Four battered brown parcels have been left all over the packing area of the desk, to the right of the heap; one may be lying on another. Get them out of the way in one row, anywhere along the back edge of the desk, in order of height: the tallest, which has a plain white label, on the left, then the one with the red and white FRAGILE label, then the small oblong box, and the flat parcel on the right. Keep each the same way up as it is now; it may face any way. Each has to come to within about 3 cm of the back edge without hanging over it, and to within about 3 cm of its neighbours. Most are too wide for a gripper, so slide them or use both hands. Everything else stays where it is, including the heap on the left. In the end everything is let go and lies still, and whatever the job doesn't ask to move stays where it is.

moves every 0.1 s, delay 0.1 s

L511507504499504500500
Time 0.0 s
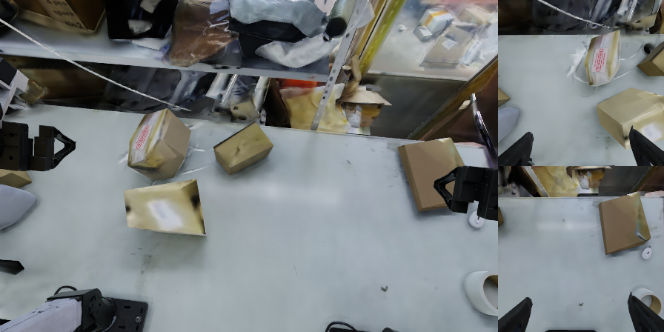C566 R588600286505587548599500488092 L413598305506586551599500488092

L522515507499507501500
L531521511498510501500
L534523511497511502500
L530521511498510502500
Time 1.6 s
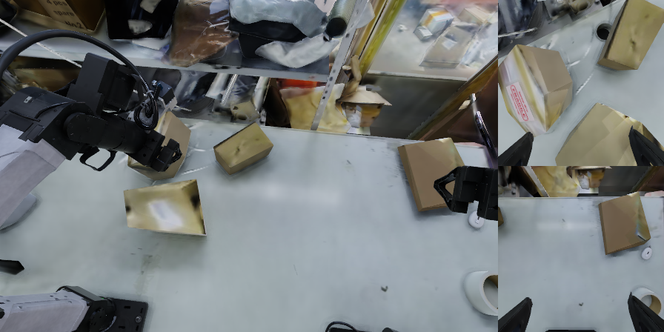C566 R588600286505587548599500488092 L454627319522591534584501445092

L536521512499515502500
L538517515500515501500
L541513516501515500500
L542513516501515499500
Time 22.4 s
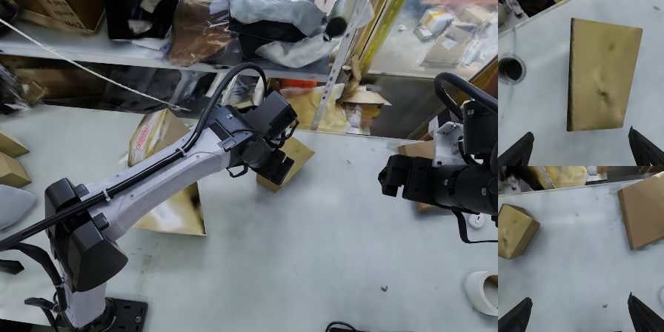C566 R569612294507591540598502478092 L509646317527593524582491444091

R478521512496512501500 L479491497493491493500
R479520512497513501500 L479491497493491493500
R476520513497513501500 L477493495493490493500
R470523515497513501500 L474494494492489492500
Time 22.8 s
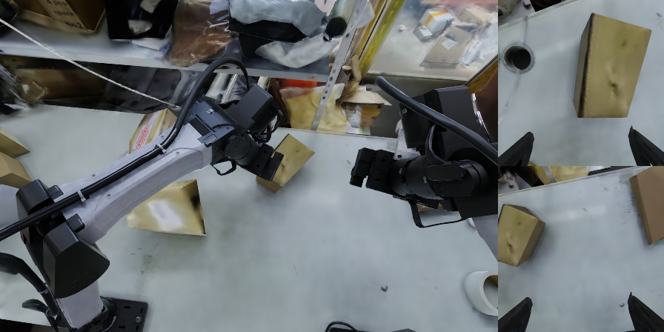C566 R561618297508593535596503471092 L504644318529593522585485450091

R477519513497511501500 L478493495494491493500
R477516514499512501500 L479493495494491492500
R474515516500512501500 L478494494493490492500
R468516520500512502500 L473495494492489492500
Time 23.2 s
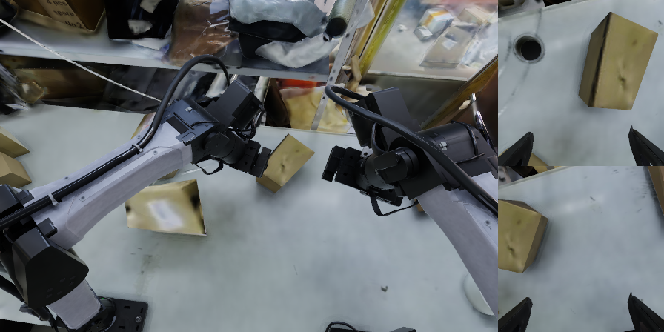C566 R552626300511595528593501462092 L498642317532592522588479458091

R475512517500511501500 L478495495493491493500
R475511517500511501500 L479495495493491493500
R472512518500512502500 L478496494492491493500
R467516519499512502500 L475496494492490492500
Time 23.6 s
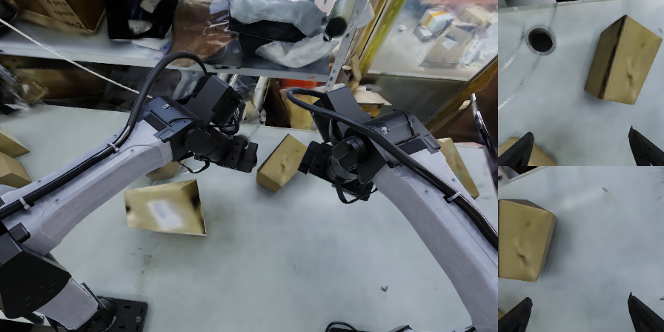C566 R543633305511597524589501454092 L492640317535591521590473466091

R474514514499510501500 L479496494493491493500
R474514513499510501500 L480496493493491493500
R471514515499511502500 L479497493493491492500
R466518517498511502500 L475497493492490492500
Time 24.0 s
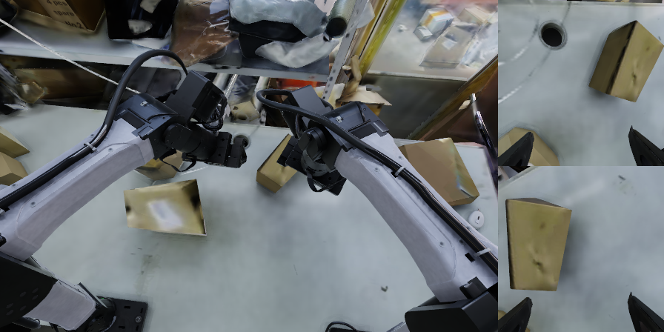C566 R534639310512597520585501447092 L486638317538590520591468475091

R472516512498509501500 L479497494493491493500
R471517511498509502500 L480496493493491493500
R468516512498510503500 L478498492492491492500
R464519515497511503500 L473498492492489492500
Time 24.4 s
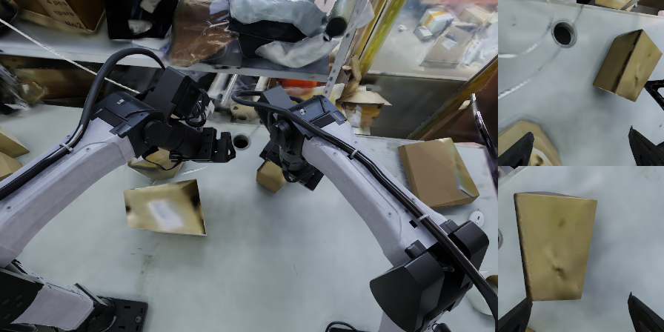C566 R525645314513598516580499440092 L480636318541589520591462484091

R473516509497508502500 L468496492491487490500
R484509504499506502500 L466495492490486489500
R493500501500504501500 L464495492489485488500
R495496501 L465496491489485488500
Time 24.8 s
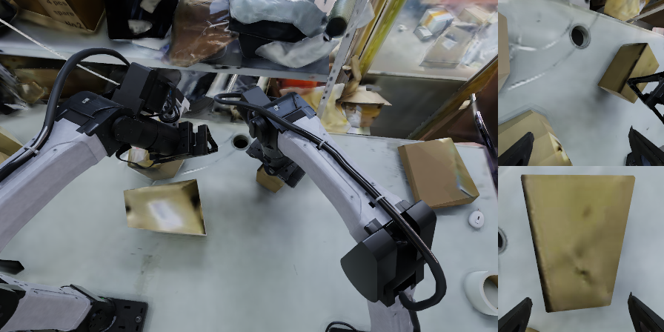C566 R518651317513599511575498434092 L470633319544587522589455498091

R496497501 L465498490488485488500
R496500500 L466498491488485487500
R496500500 L466498492489485487500
R496501500 L467499492489485487500
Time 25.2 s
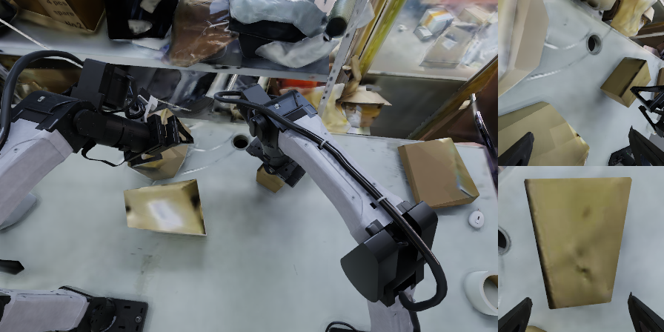C566 R518650317512599512575499433092 L457631320548584524584448516091

R496501500 L468500493489485486500
R496501500 L468502494490485486500
R496501500 L468505496490485486495
R496501499 L468506497490486485500
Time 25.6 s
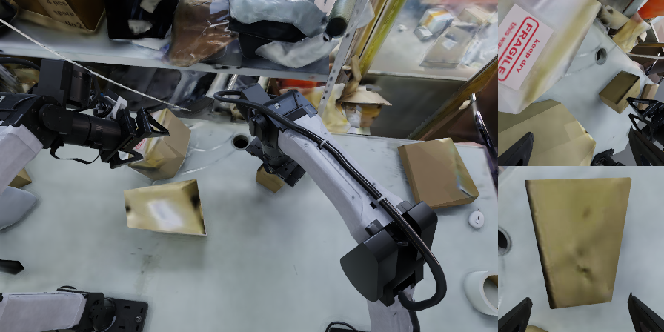C566 R518649317512599512574499433092 L445630322552581527574441533090

R497501499 L468508499491486485500
R497501499 L469513501491486484500
R497501499 L471519503490486484500
R497501499 L471522507490486484500
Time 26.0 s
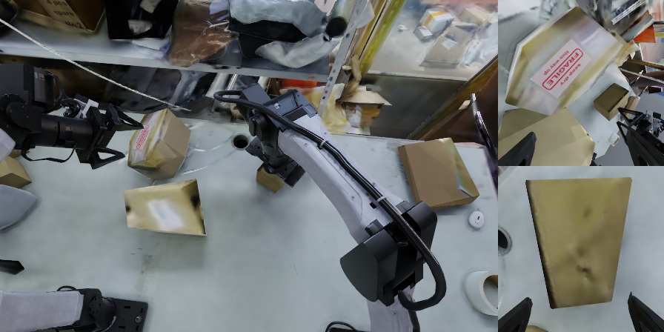C566 R518649317512599512574499433092 L432631324555577533561436546087

R496501499 L473524509490486483500
R497501500 L474524509491485483500
R498501500 L478527509492485483500
L481529508491485483500
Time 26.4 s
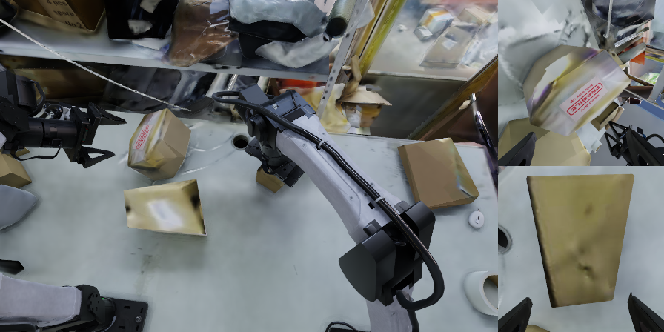C566 R517649317512599512574499433092 L421636330558572538546433558087

L487534507490484482500
L491539507490484482500
L498541503489485482500
L502541499488486483500
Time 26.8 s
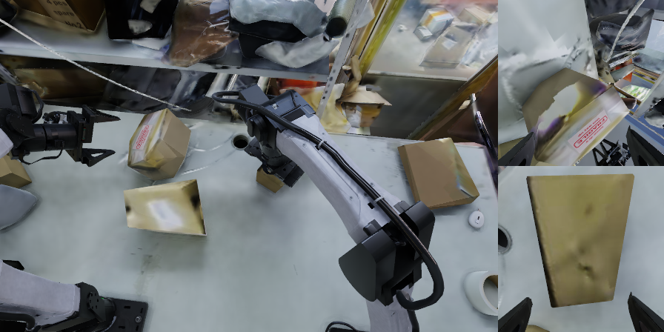C566 R517649317512599512574499433092 L415645337559567546530429564087

L505537496489488484500
L505526493490491487500
L507523491490493488500
L508521491492495490500
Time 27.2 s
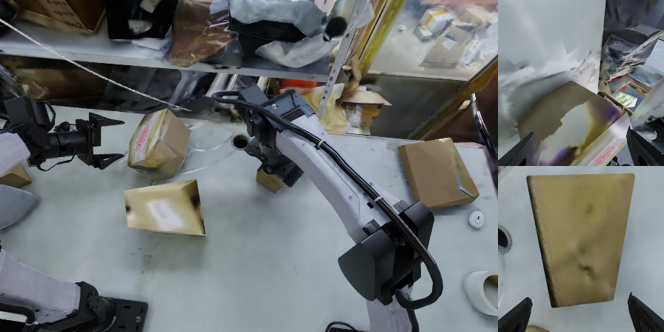C566 R517650317512599512574499433092 L414654340559564550517430570087

L509523491493495490500
L508523489493496491500
L508521489493497491500
L509520489493497491500
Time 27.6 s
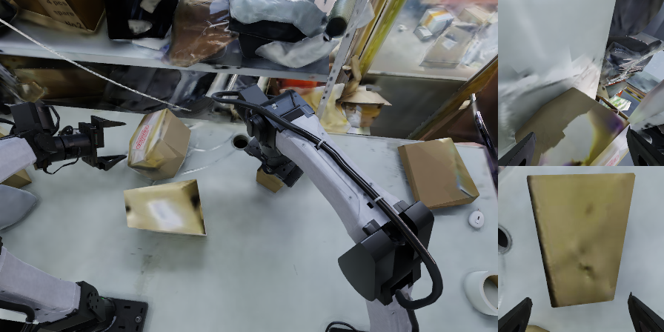C566 R517650317512599512574499433092 L414657341558563552512431571087

L510519490493498492500
L510519489493498492500
L511517489494499493500
L510514488494499493500
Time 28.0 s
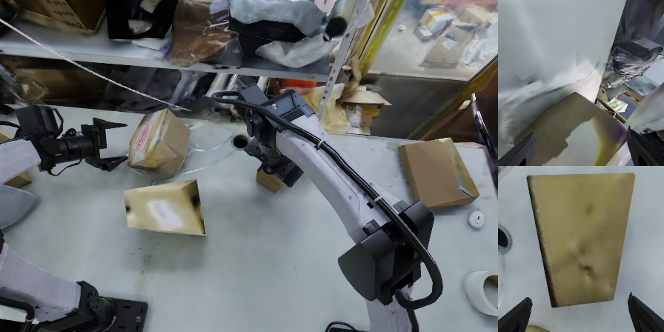C566 R517650317512599512574499433092 L414660341558562553508431572087

L510512487495500493500
L509512487495500494500
L509512487495501494500
L509511488495501494500
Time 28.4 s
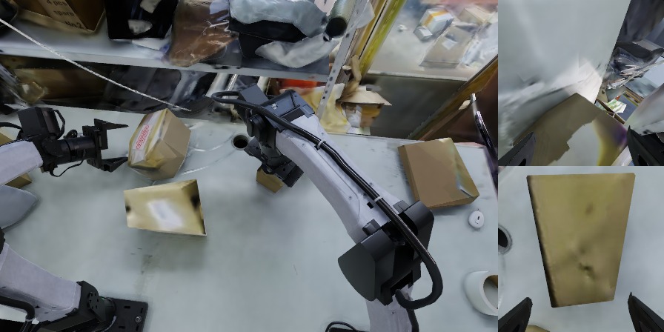C566 R517650317512599512574499433092 L414661341558562553507432573087

L509510488495501494500
L509510488496501494500
L509509488496501494500
L509509488496501494500
L509509488496501494500
L509509488496501494500
L509509488496501494500
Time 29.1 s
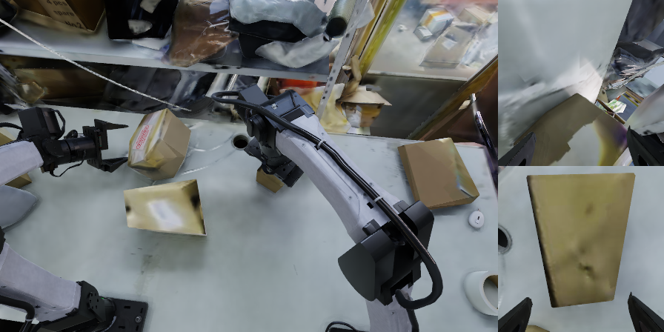C566 R517650317512599512574499433092 L415661341558562552507432573087

L507508490496501495500
L505505494498500497500
L503502497
L502501498
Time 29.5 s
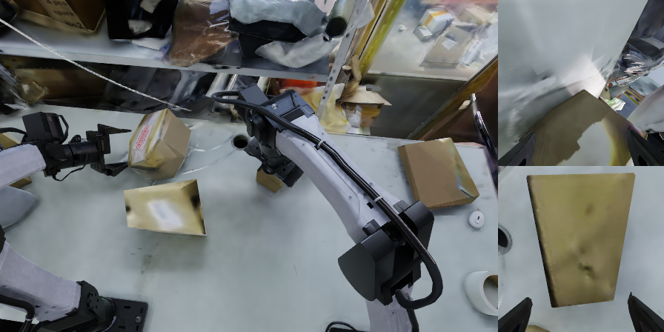C566 R517650317512599512574499433092 L416663339561561550504434575087

hold
hold
hold
hold
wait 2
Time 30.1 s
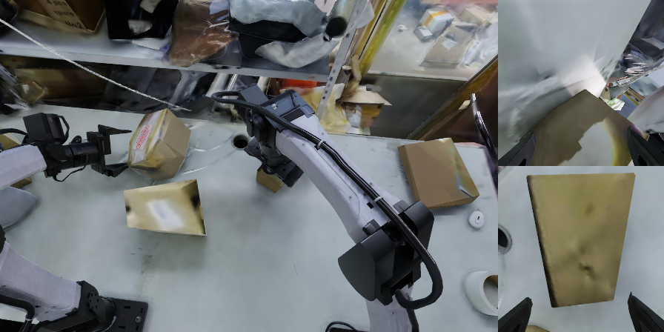C566 R517650317512599512574499433092 L417663338561561550504434575087

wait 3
R500503500
R500506499
R501509498
R502512497
R502512496
R502509496
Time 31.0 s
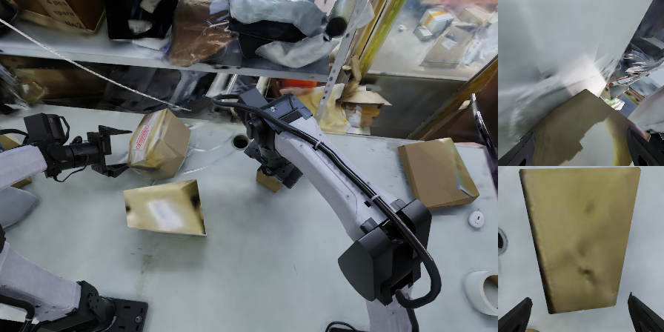C566 R517652317513599511574498433092 L417664338561561550504434575087

R502507496
R502505497
R502504499
R503504499
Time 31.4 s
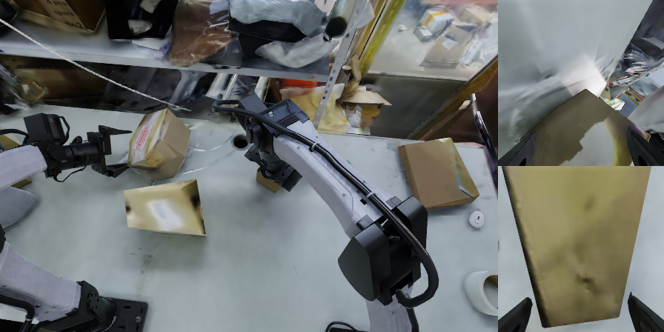C566 R517656316513599510574497433092 L417664338561561550504434575087

R503505499
R504506499
R504506500
R506504501
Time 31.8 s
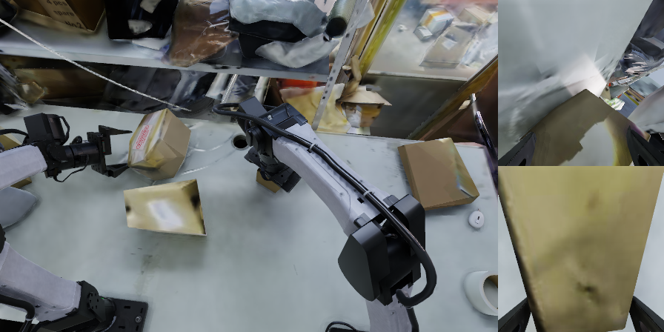C566 R517659317513599511574497433092 L417664338561561550504434575087

R508504503
R509504504
R509505504
R511507504
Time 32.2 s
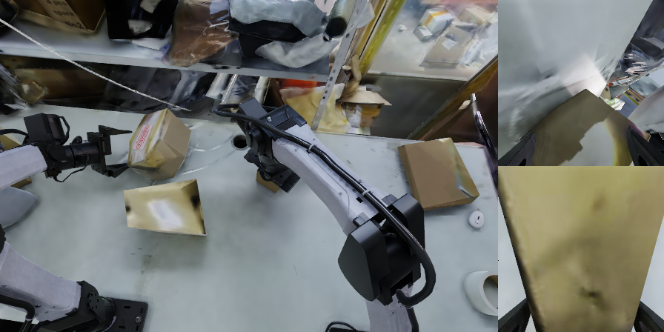C566 R516659317512599512574499433092 L417664338561561550504434575087

R512509505
R513509505
R512510505
R512511504
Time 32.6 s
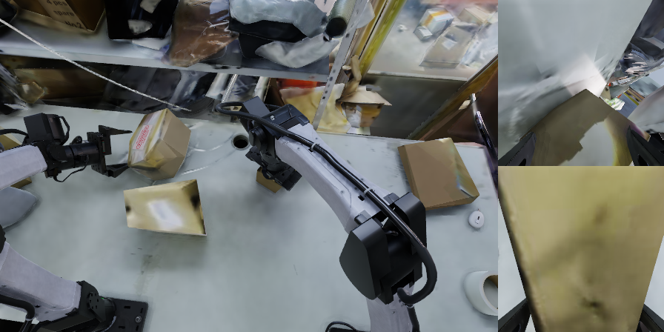C566 R518660319512598513574500433092 L417663338561561550504434575087

R512513504
R513513505
R513514505
R513514505
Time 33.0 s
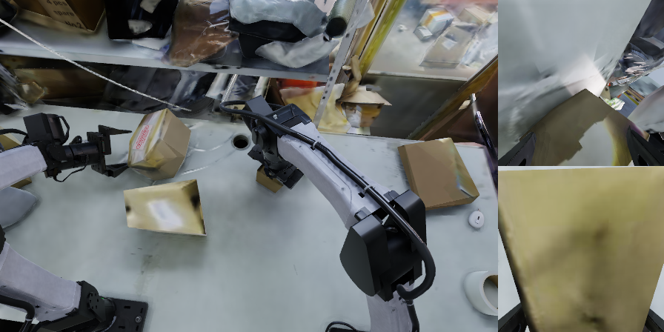C566 R519661321512598513574500433092 L417663338561561550504434575087

R512513504
R510511502498498500495
R508509500498499500495
R507508500498499500490
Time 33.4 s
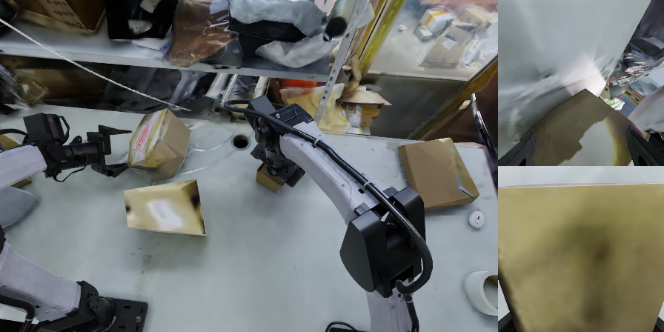C566 R520663322512598512574499433089 L417663338561561550504434575087

R506507500499499500490
R506507500499499500490
R507507500499499500490
R507507500499499500490
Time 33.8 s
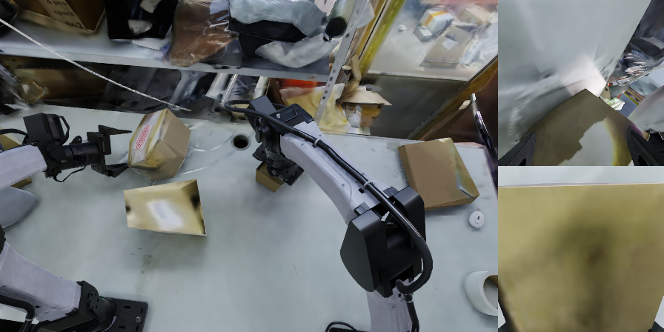C566 R520663322512598512574499433078 L417663338561561550504434575087

R506507500499499500490
R506507499499499500490
R507507500499499500495
R506507500499499500495
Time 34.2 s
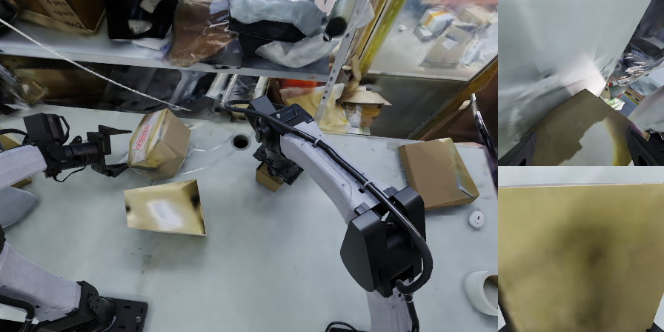C566 R521663322512598512574499433076 L417663338561561550504434575087

R506507500499499500495
R506507500499499500505
R506507500
R506507500
R500500500500500500500
hold
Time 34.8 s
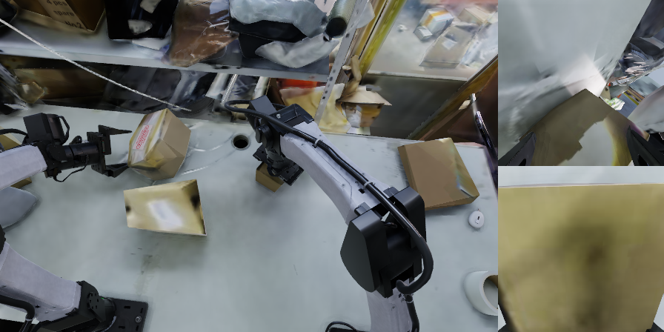C566 R521663322512598513574499433076 L417663338561561550504434575087

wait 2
R502491502
R502481503
R505470505
R509462507503501501500
R523468511504504501500
R536476512504506501500
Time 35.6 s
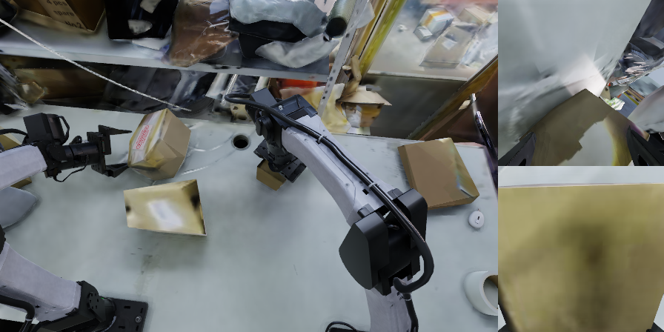C566 R522658322513599510574497433076 L417663338561561550504434575087

R541479511504506501500
R544480508504506500500
R544478506504505500500
R541475507506505501500
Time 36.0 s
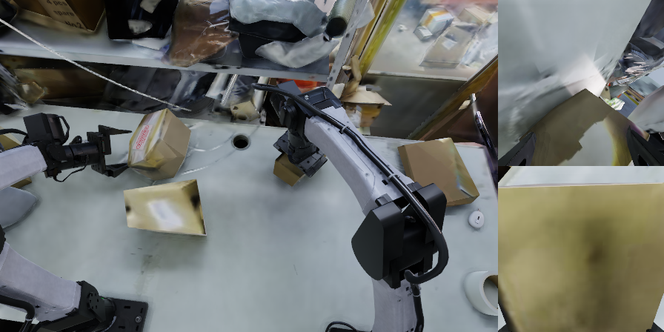C566 R535659325514599506568495426076 L417663338561561550504434575087

R543474508507505501500
R544475508506506501500
R542476507506505501500
R542477508506505500500
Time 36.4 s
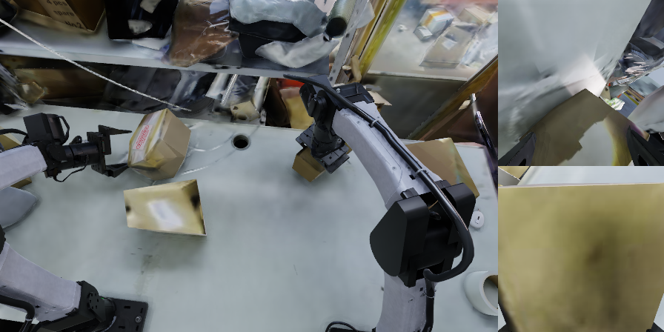C566 R549658327515599506561496421076 L417663338561561550504434575087

R543477507506505500500
R541476507506505500500
R543476508506505500500
R542476510506505500500
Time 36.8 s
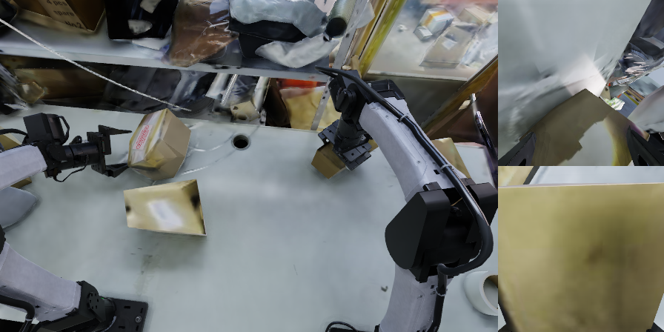C566 R562658329515599504555495416076 L417663338561561550504434575087

R539476511506505500500
R528478510506503499500
R522487506504502499500
R519493505
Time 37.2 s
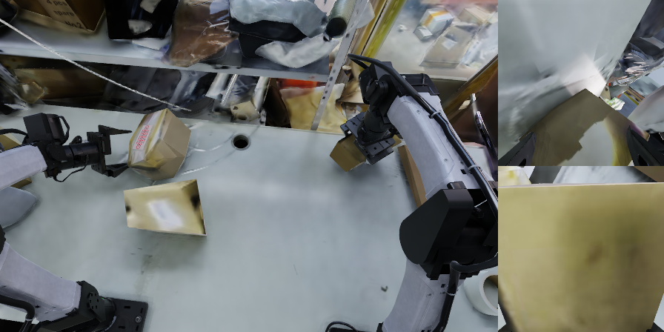C566 R574654332515599507549499413076 L417663338561561550504434575087

R519494505502501499500
R519495505
R517495505502502499500
R514493505
